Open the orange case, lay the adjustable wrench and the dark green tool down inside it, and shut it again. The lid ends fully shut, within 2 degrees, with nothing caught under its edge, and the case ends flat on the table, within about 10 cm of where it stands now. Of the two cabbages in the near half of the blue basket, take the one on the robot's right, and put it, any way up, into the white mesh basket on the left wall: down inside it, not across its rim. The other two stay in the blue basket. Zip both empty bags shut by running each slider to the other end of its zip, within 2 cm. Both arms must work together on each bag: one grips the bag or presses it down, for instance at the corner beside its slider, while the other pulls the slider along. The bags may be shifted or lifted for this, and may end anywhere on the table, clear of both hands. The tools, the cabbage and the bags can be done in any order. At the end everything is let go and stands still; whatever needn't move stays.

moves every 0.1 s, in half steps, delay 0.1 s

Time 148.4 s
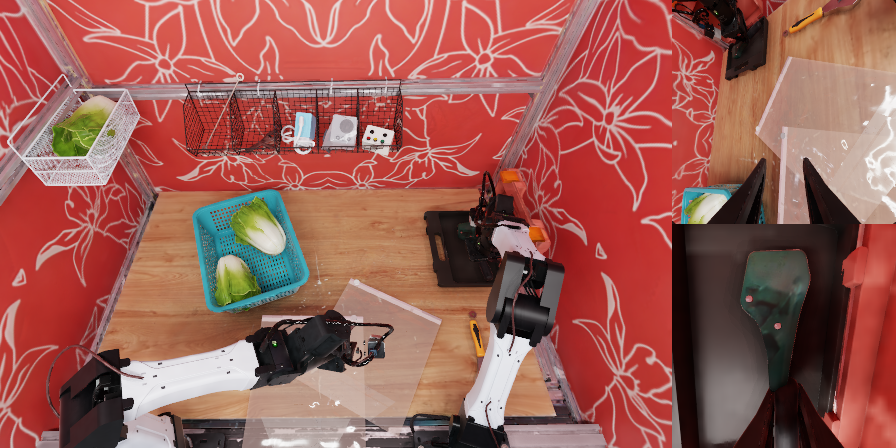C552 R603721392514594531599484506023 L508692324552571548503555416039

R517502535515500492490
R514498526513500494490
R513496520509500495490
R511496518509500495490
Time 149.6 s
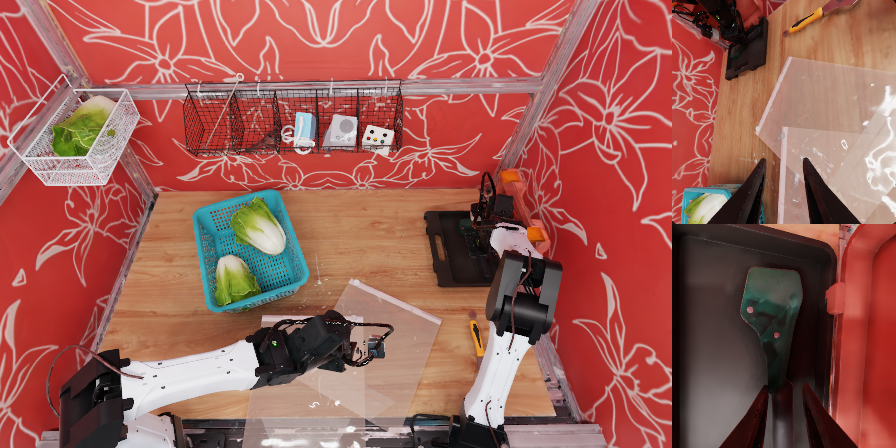C552 R605722397517591539598480504036 L508692324552571548503555416039

R483384477500500502500
R477364452501502504500
R470388418499502508500
R471414402500502512500
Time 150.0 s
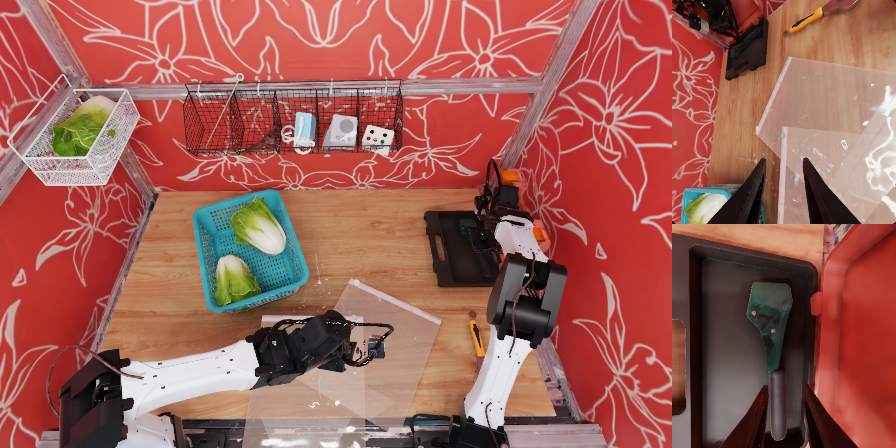C552 R605711395517591538598480504036 L508692324552571548503555416039

R470452392498502514500
R470480392497502518500
R473486397499504518500
R476478403503504517500
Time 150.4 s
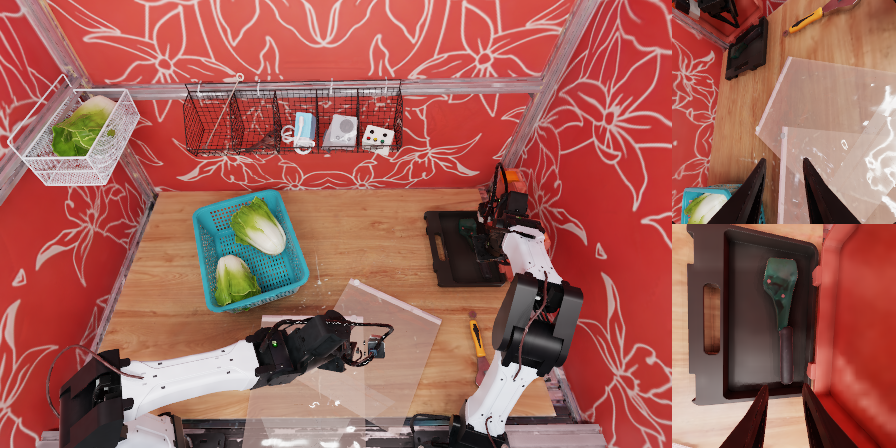C552 R601705380514592536599484504036 L508692324552571548503555416039

R476472409508502515500
R477472413510502514500
R477478413508502513500
R475486413508500513505
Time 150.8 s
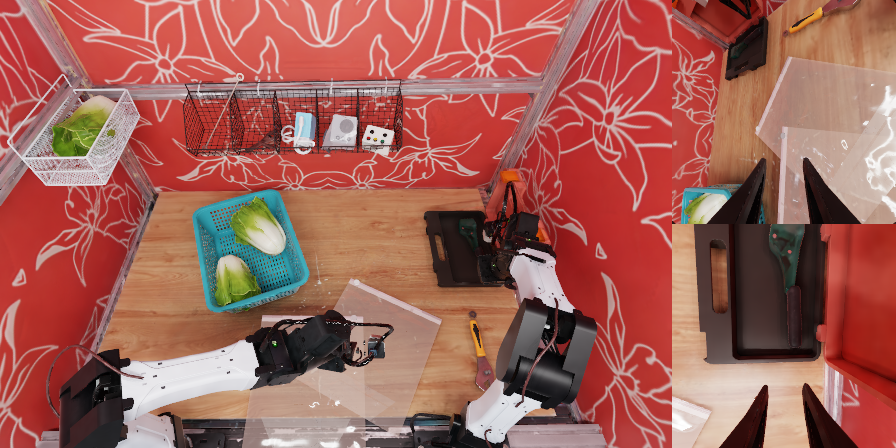C552 R599705365510593536599490501036 L508692324552571548503555416039

R473492413506498511505
R471496413506498511500
R471498415507498509500
R471502415507496509500
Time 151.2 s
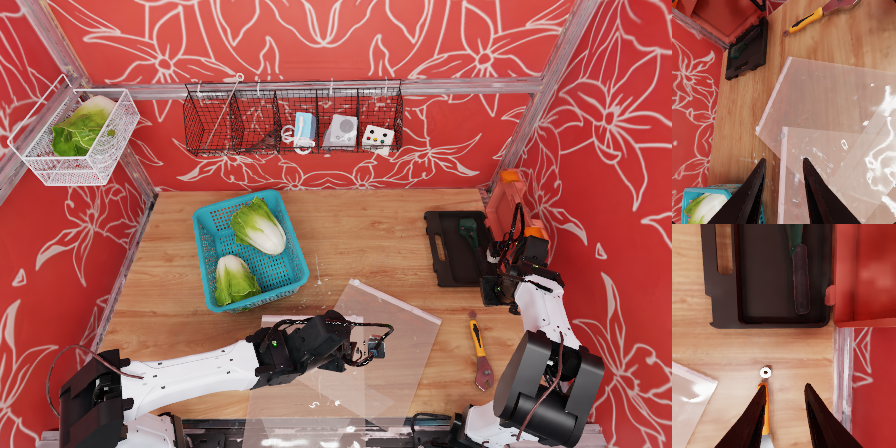C552 R596706351507593536600493499040 L508692324552571548503555416039

R470504417507496509500
R470506417507496509508
R470508417505496509508
R470510418505496509505
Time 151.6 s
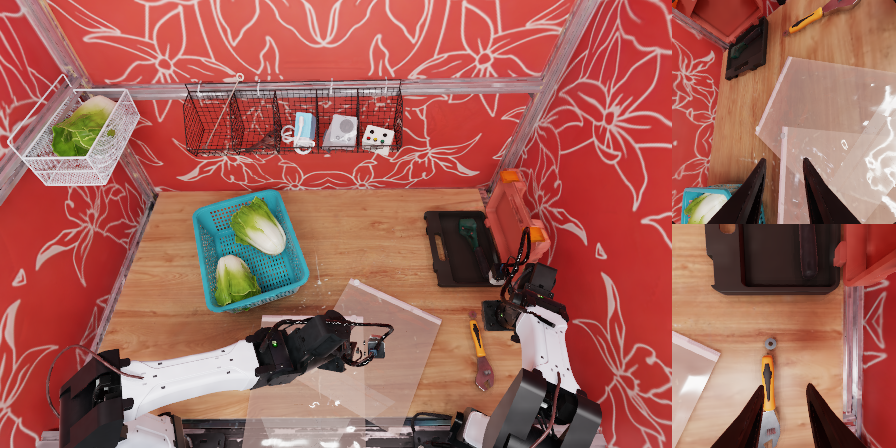C552 R594708337505593537600495497046 L508692324552571548503555416039

R471506439503494509500
R470508447501494508500
R471508453501494508500
R471510449500494510500
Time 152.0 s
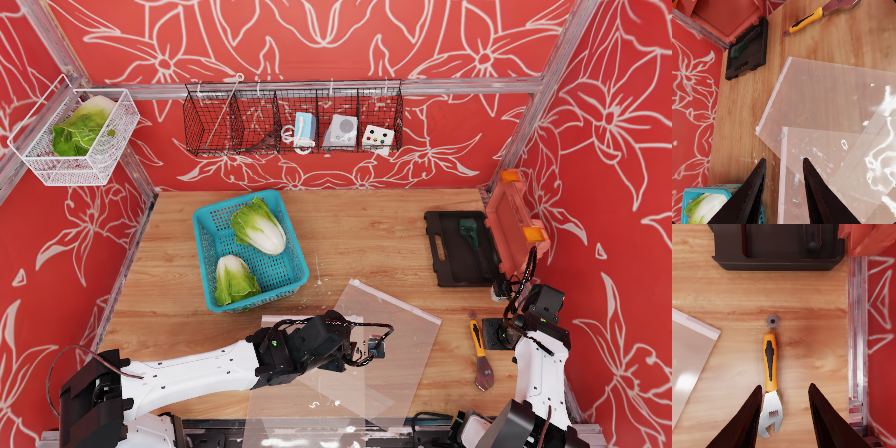C552 R593710329505592539600496497048 L508692324552571548503555416039

R471506453500496510500
R471504463500494510500
R471504467500494510500
R472506469500496510500
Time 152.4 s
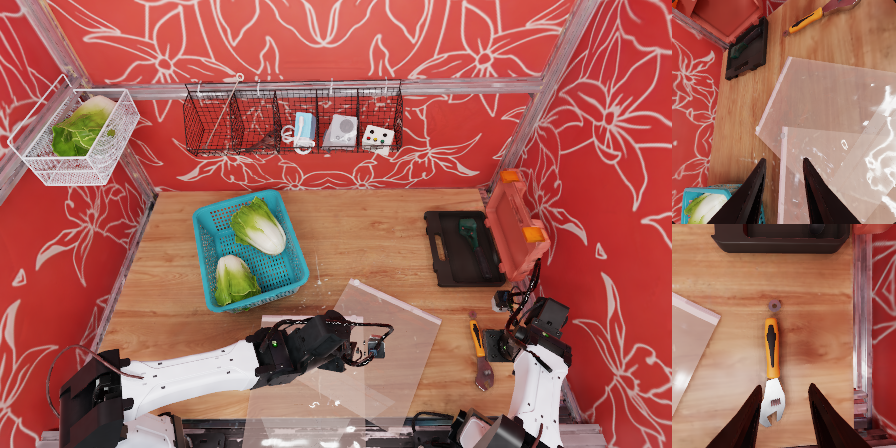C552 R592711323504592539600496497048 L508692324552571548503555416039

R472506469501496508500
R474506472501496508500
R474504474501496508500
R475504480500496510500
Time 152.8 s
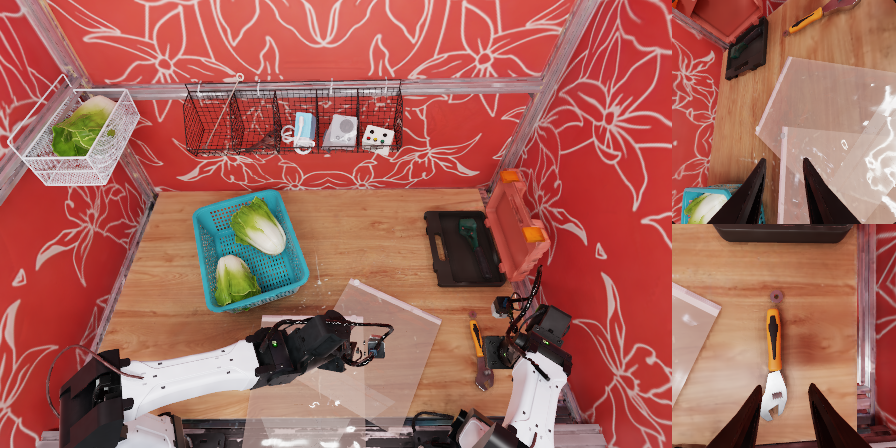C552 R591711320504592539600497497048 L508692324552571548503555416039

R476502484500496510500
R478502486500496510500
R478502488501496508500
R477500490501496508500
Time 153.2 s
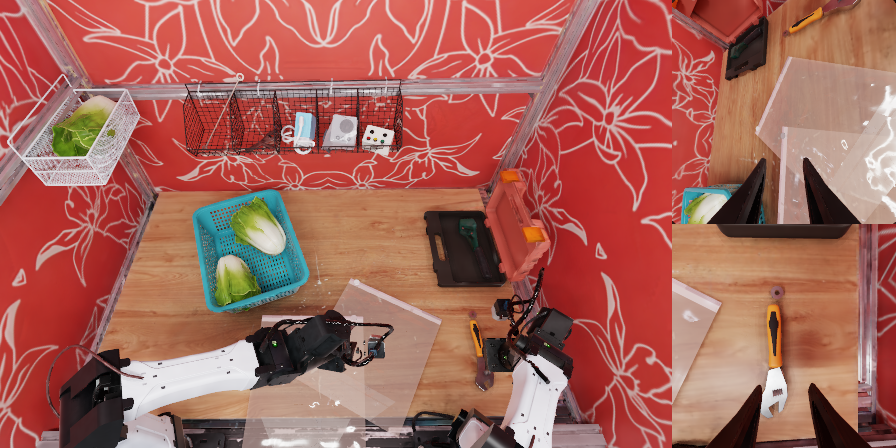C552 R591712319504592538600497498048 L508692324552571548503555416039

R477502490501498508500
R479500491501498508500
R485500494501498506500
R492500497
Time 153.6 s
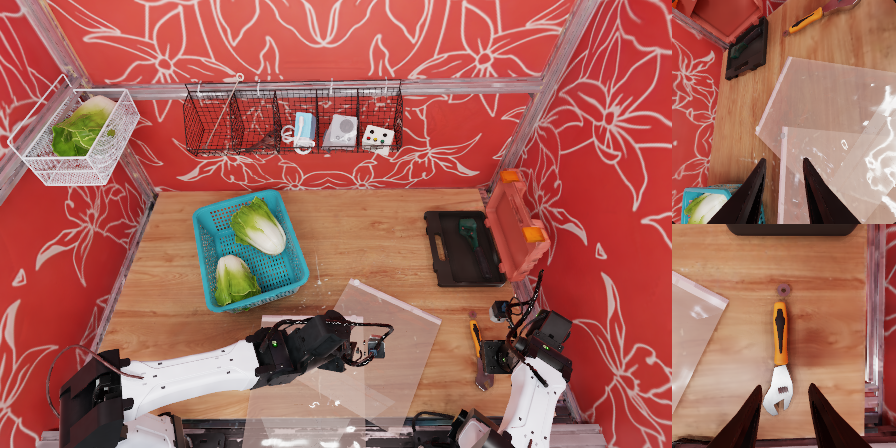C552 R589712318501592539600500499048 L508692324552571548503555416039

hold
hold
hold
hold
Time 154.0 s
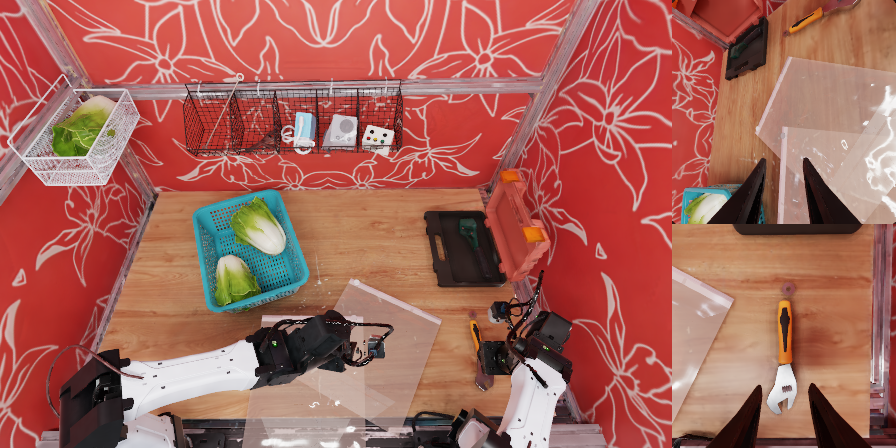C552 R588712318499592539600501499048 L508692324552571548503555416039

R502522510
R501540520
R501540522
R506534527
R514524530505502493500
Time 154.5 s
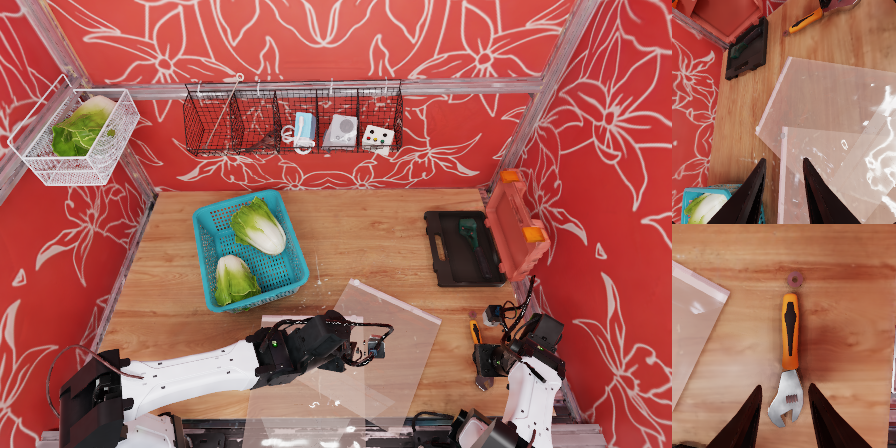C552 R587718318497593537600504500048 L508692324552571548503555416039

R514526528505502495500
R513518520503504494500
R513514520503504494500
R511512518503504494500
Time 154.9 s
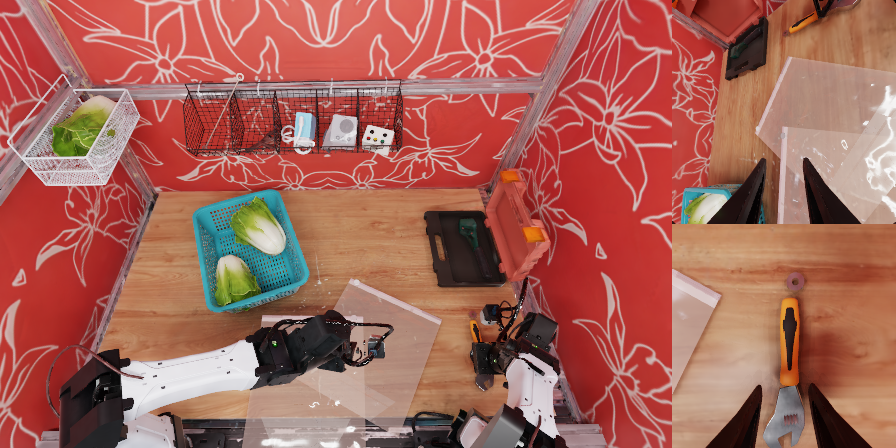C552 R587721321497592538600503501048 L508692324552571548503555416039

R509516518501504494500
R508518513
R508518515
R510516514
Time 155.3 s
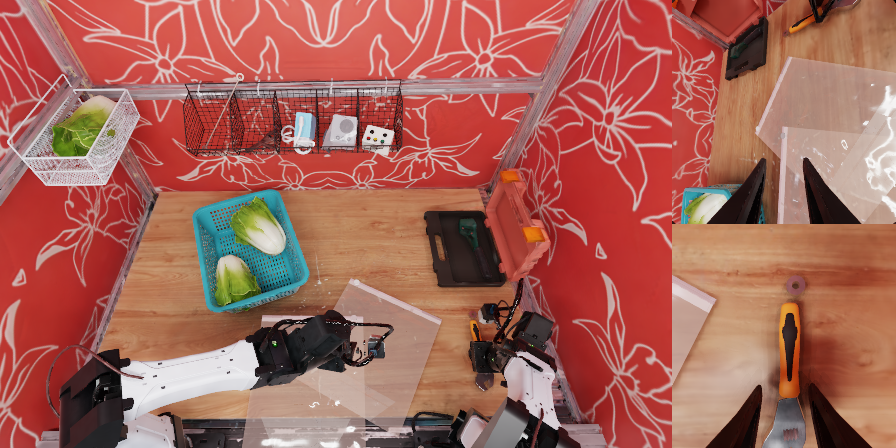C552 R587724322497592539600503501048 L508692324552571548503555416039

R510510512
R511504508
R509502507
R507502505
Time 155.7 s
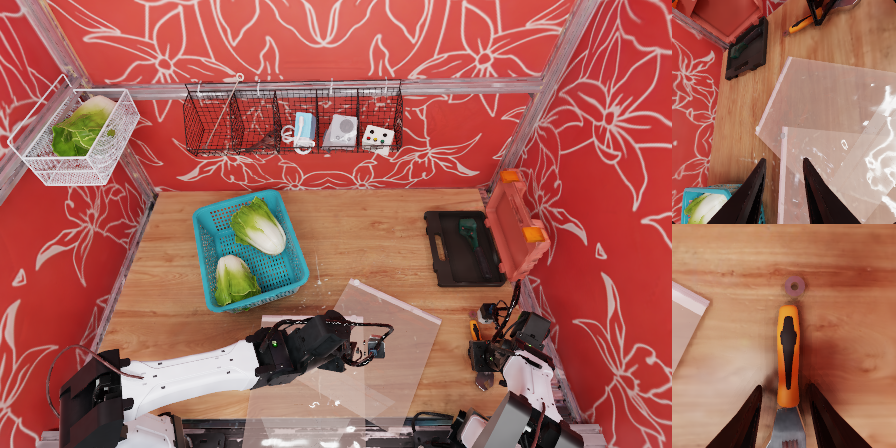C552 R587725323498592539600502501048 L508692324552571548503555416039

R507502505
R506502503
R504502501
hold
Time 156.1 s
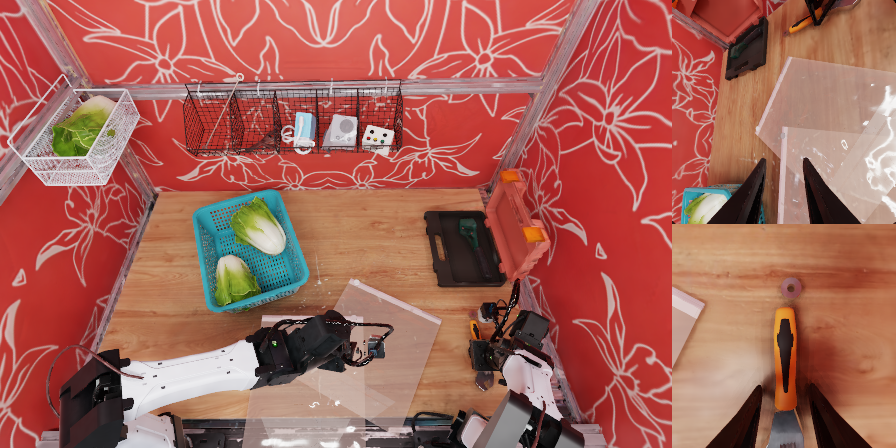C552 R588725324500592539600501499048 L508692324552571548503555416039

hold
hold
hold
hold
R498500500500498502460
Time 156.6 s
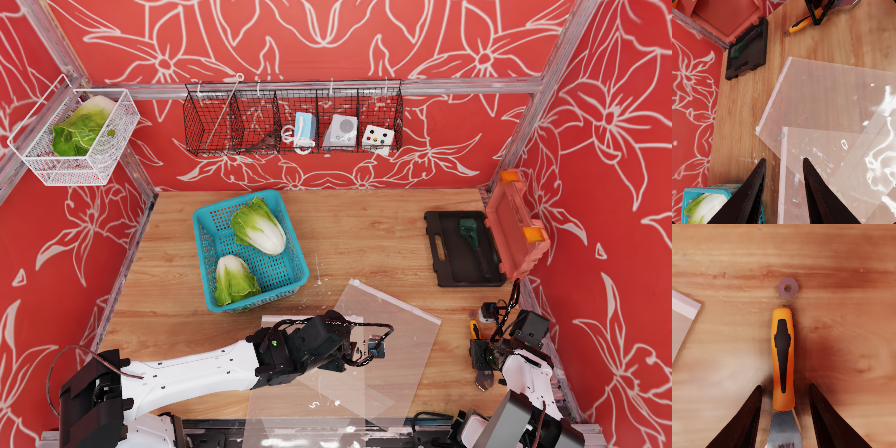C552 R588725324500592539600500499048 L508692324552571548503555416039

R498500500500498502460
R498500500500498502472
R500500500500500500481
R500500500500500500481
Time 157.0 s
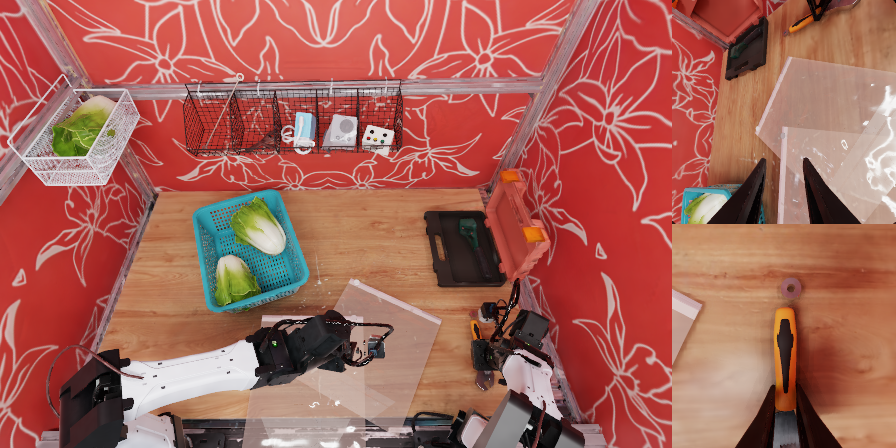C552 R588725324500592539600500499021 L508692324552571548503555416039

R500500500500500500481
R500466498
R499430494
R503396509
R508372530507500497490
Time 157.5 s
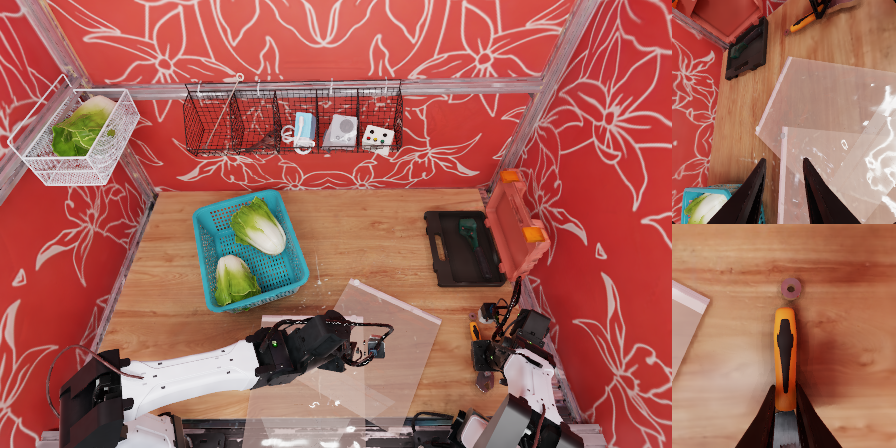C552 R587722322498593536600502499021 L508692324552571548503555416039

R507396560507500497490
R501430573
R500460581
R505472561500506500490
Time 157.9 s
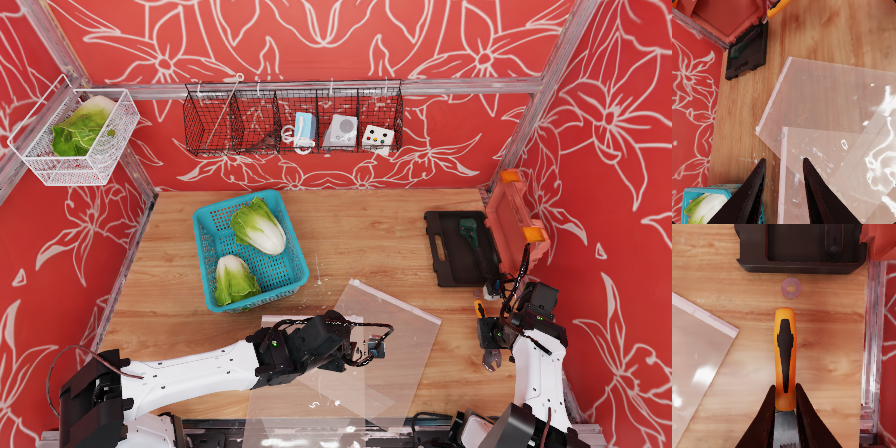C552 R588709331498593537600501502021 L508692324552571548503555416039

R513464571507508497490
R515456585511508494490
R514454603511506494490
R513458587513504494490
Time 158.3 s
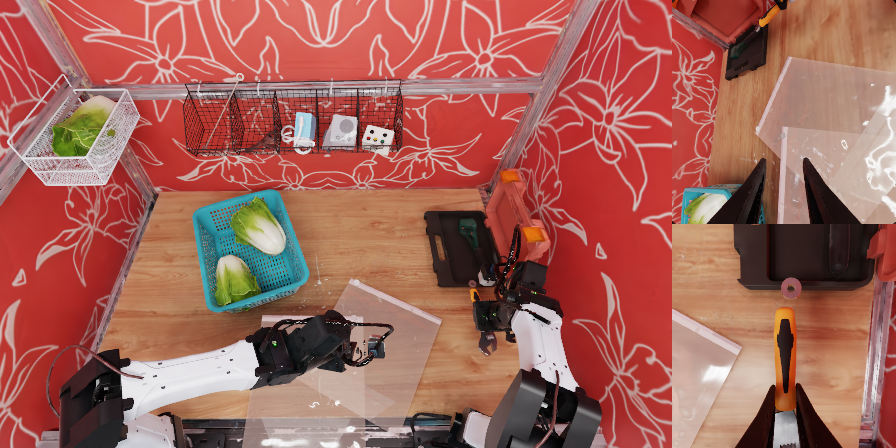C552 R587708340497594533600503502021 L508692324552571548503555416039

R515462587513506494490
R514466591513504494490
R514468607513502496490
R513468589513502496490
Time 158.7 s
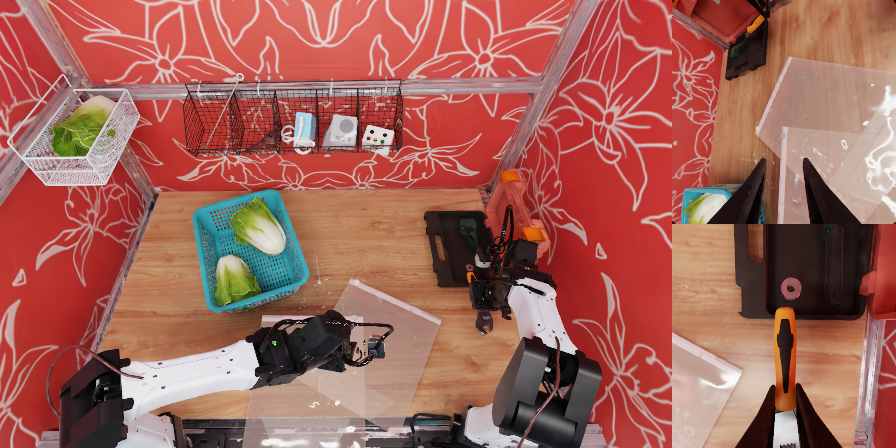C552 R588707351497594533600503502021 L508692324552571548503555416039

R513470589515502494490
R510472595515502494490
R509476611513500496490
R508476592513500496490
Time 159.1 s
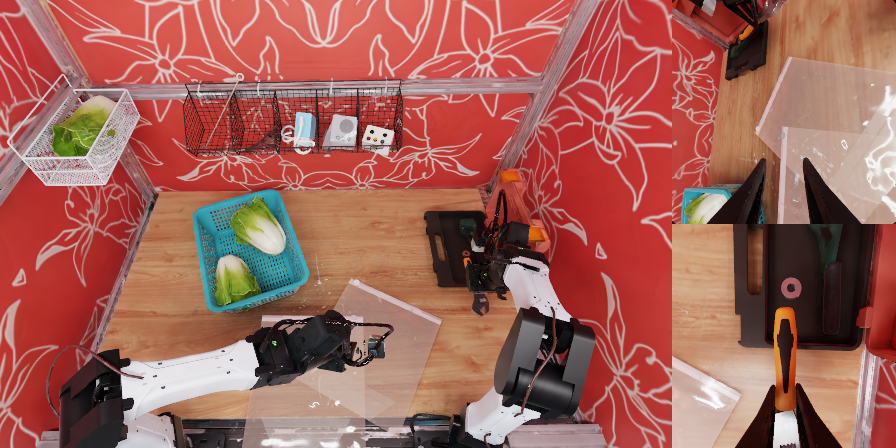C552 R588708363497594533600503503021 L508692324552571548503555416039

R510476591515500496490
R508474590513500496490
R508476606513500496490
R507478588513500496490
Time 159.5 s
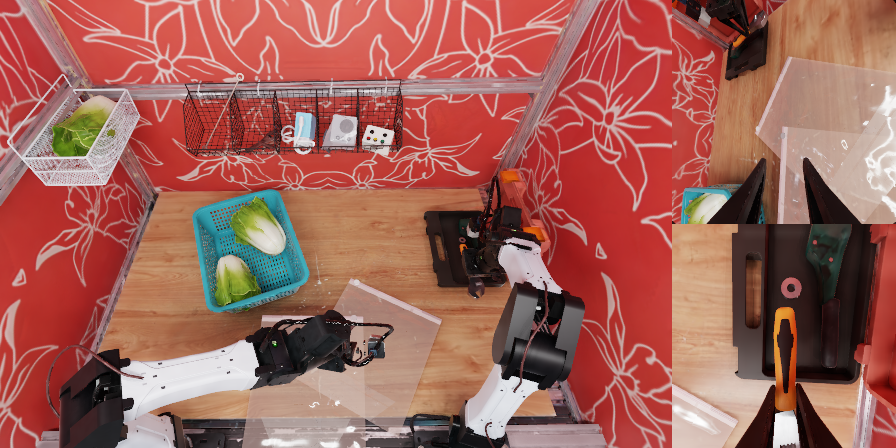C552 R589709375496594534600502505021 L508692324552571548503555416039

R504480582511500496490
R505482584509500497490
R506482604511498496490
R504480582510500498490
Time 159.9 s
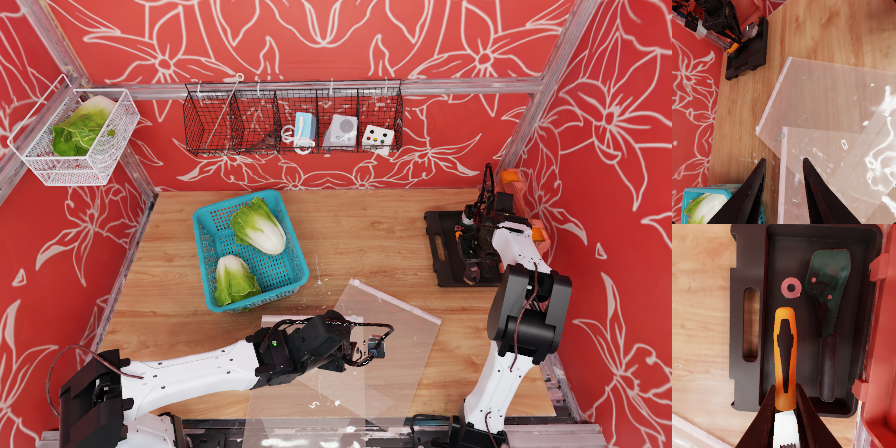C552 R590711387496594534600502506021 L508692324552571548503555416039

R501500559509500497490
R501518547507502497490
R503534545509502497490
R505542547510502498490
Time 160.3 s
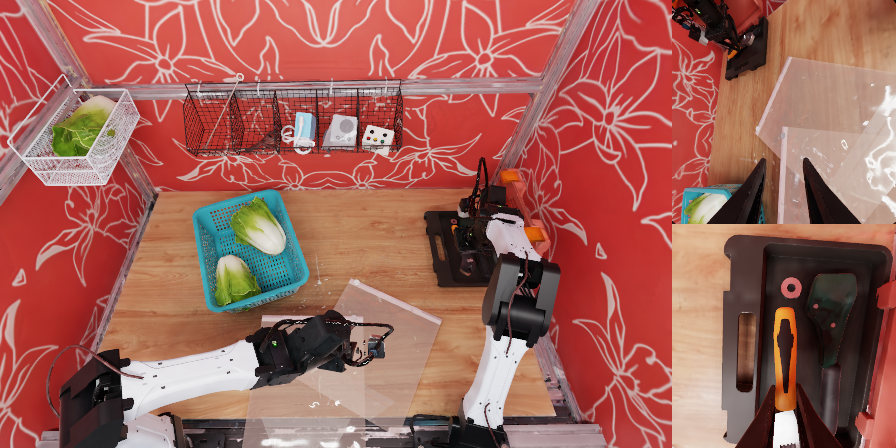C552 R589716394495594533600502507021 L508692324552571548503555416039

R506530541515502496490
R505522535515502496490
R504506529515502496490
R504496525512502498490
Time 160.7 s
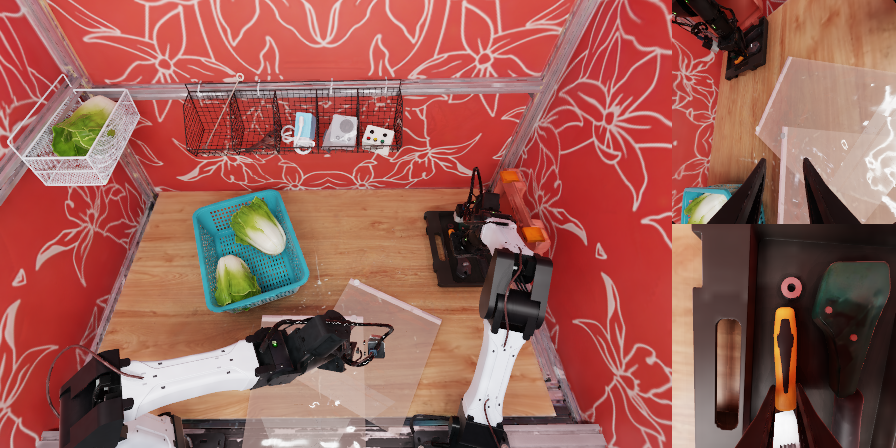C552 R590724397496594534600502508021 L508692324552571548503555416039

R503494521509502497490
R502494516508502499490
R502494516506502499514
R502494514506502499513
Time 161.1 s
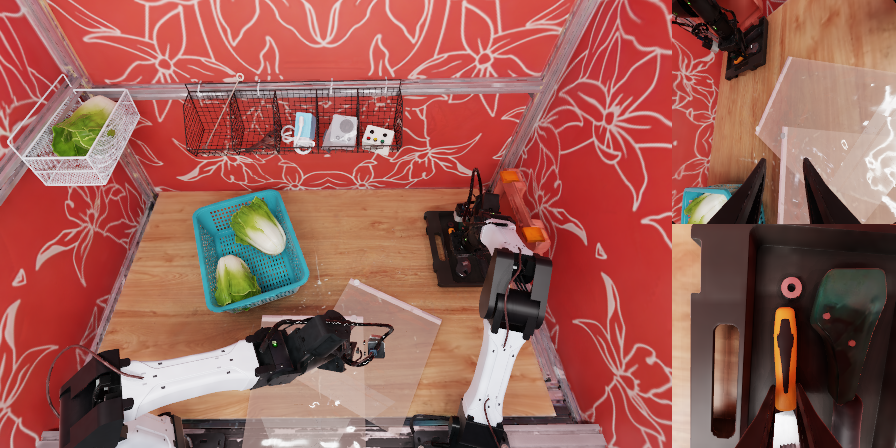C552 R590724398496593536600501508021 L508692324552571548503555416039

R500492514506502499511
R499494508
R499498504
hold
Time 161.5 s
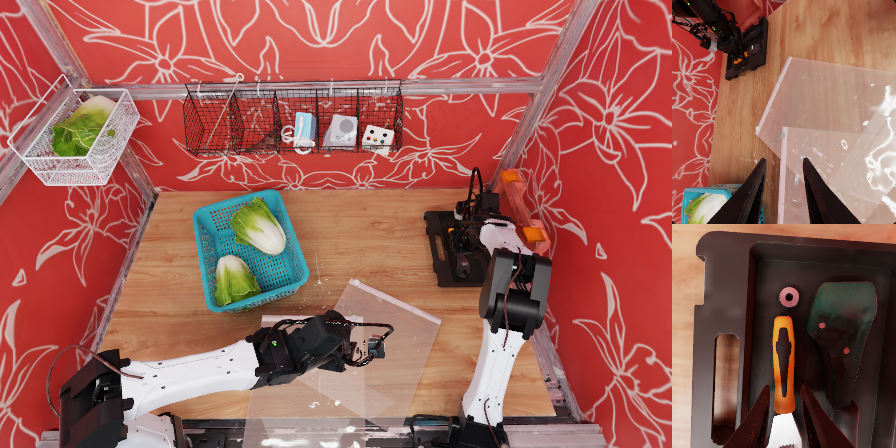C552 R590723400497592539600501507033 L508692324552571548503555416039

R501456494
R502414488
R502374486503500496500
R505344483505500495500
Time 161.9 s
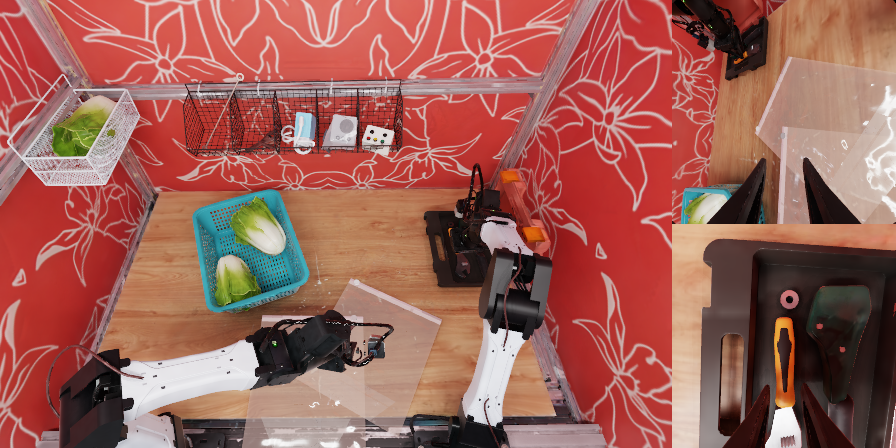C552 R590720400497593538600501507033 L508692324552571548503555416039

R509328483514502488500
R510326487519502485500
R512338488521502479500
R513346492524502477500
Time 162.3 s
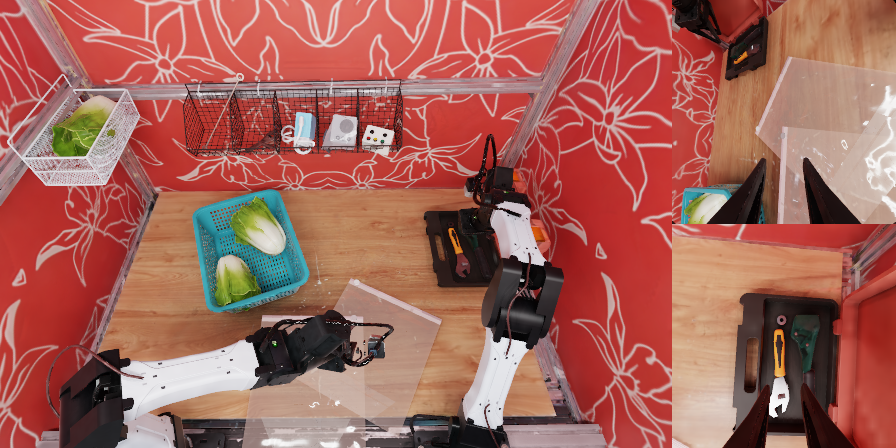C552 R591697401502589545600495505033 L508692324552571548503555416039

R515350494524502475500
R519344497526504474500
R539360496526502476500
R558378493524502477500
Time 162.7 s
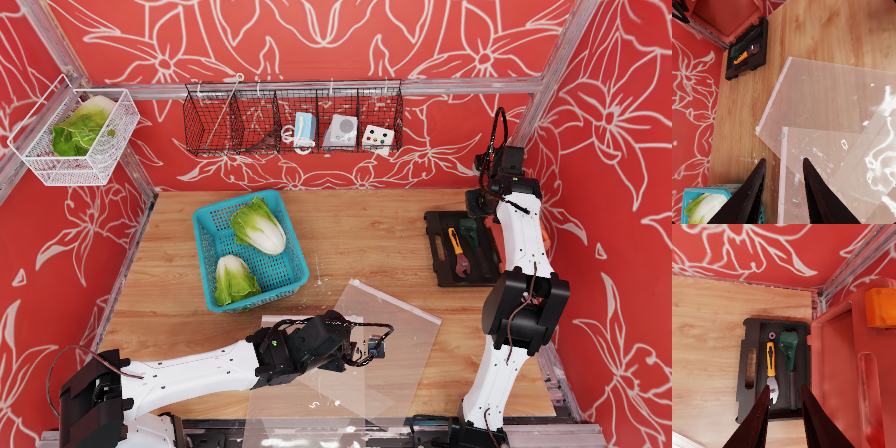C552 R593677404511582556599485502033 L508692324552571548503555416039

R575422487517500482500
R583454485510500487500
R581474484507500491500
R552474492507498493500
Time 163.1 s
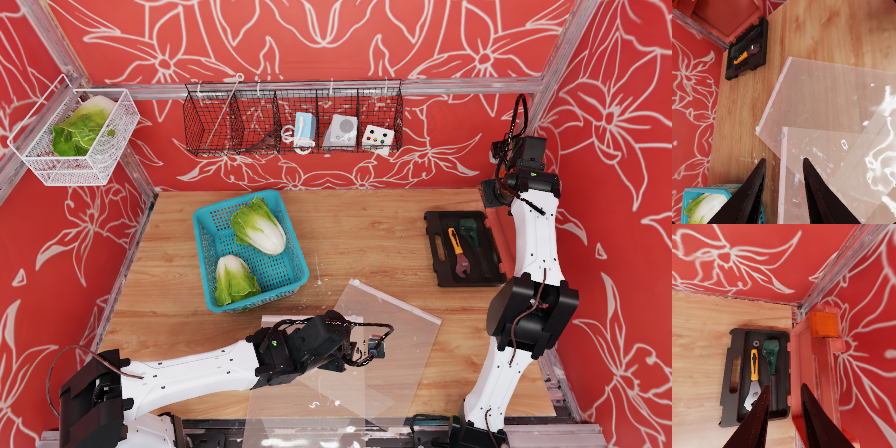C552 R603668403517577561598478499033 L508692324552571548503555416039

R535476499509494495500
R530478505509492497500
R530482505509492497500
R532486505507494497500
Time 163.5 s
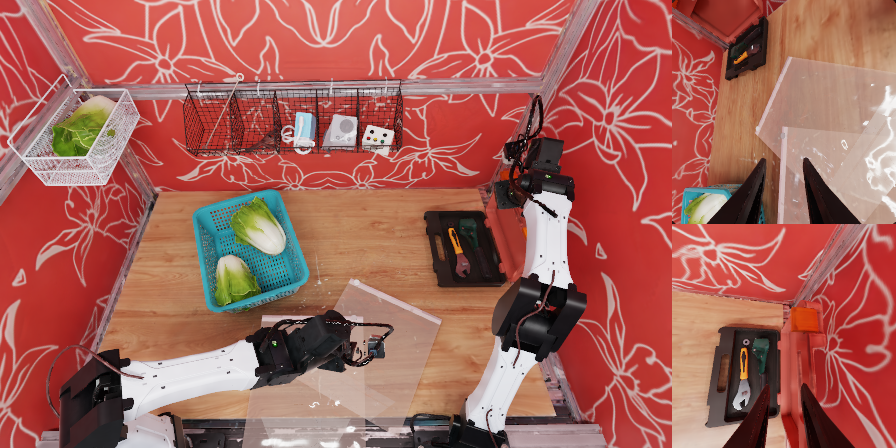C552 R608667402518576562597477499033 L508692324552571548503555416039

R532494503504496499500
R527496506
R525498506
R526500504
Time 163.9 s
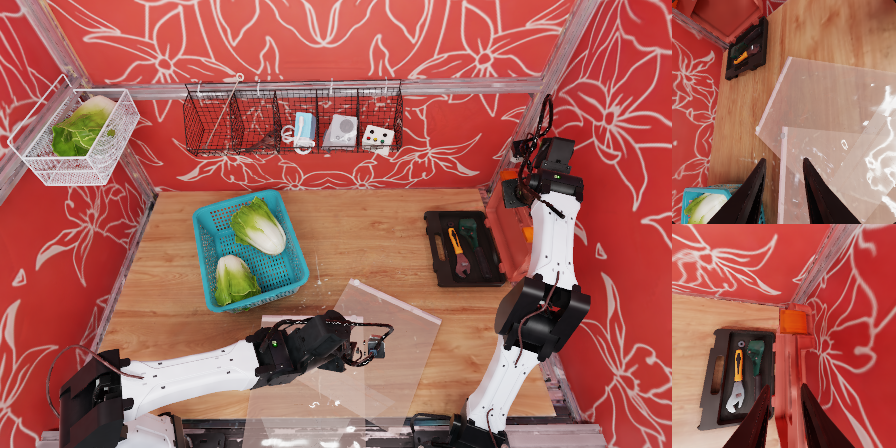C552 R612666402518575564597477499033 L508692324552571548503555416039

R522502501
R516500500
R512500500
R508498499
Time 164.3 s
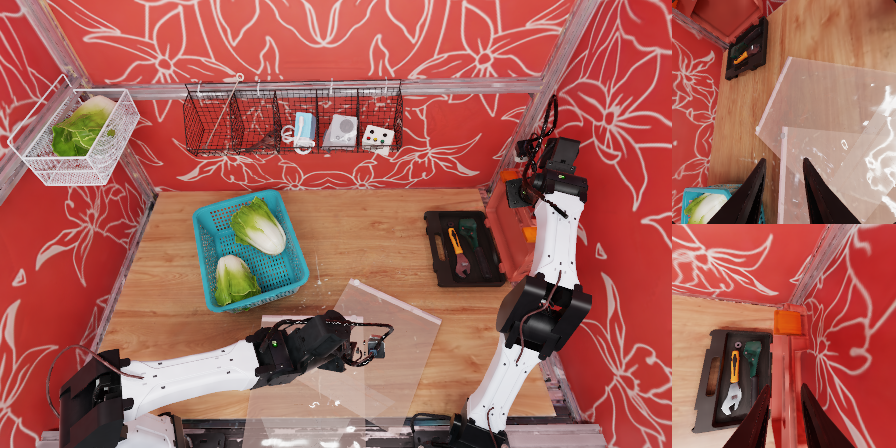C552 R614666403518574564597477499033 L508692324552571548503555416039

R508500499
R508500499
R510500500
R508500499
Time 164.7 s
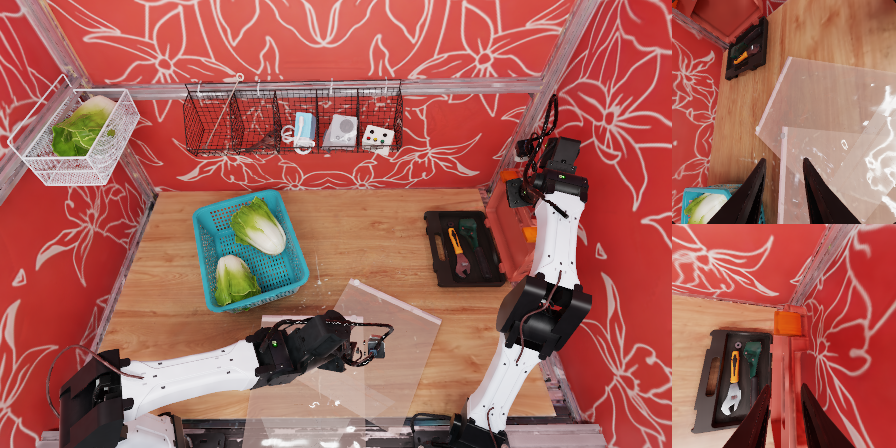C552 R615666403518574565597477500033 L508692324552571548503555416039

R504502499
hold
hold
hold
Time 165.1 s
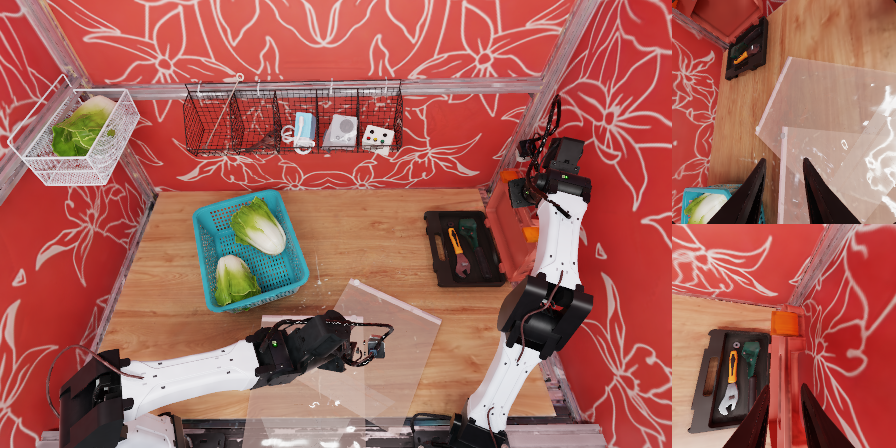C552 R616666403517574565597477501033 L508692324552571548503555416039

R508526499
R516552498
R522574499
R527568498
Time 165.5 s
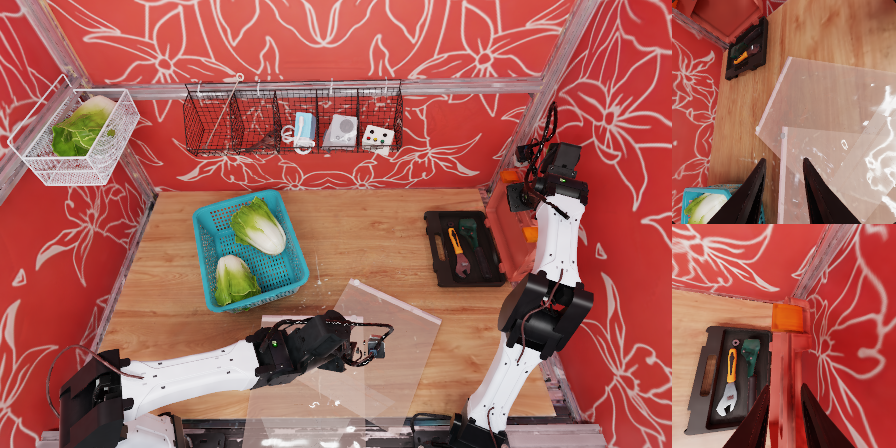C552 R616673402516577562598478502033 L508692324552571548503555416039

R519520505513500494500
R513484510517500493500
R473482502510500489500
R440486495502502486500
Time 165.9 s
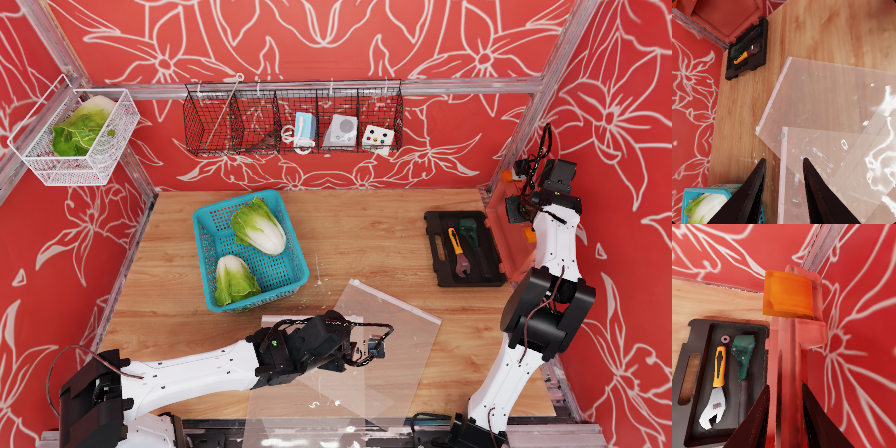C552 R619682403517576563597477502033 L508692324552571548503555416039

R421488490499504482500
R403500489495504479500
R401508489495504477500
R406514490497506477500
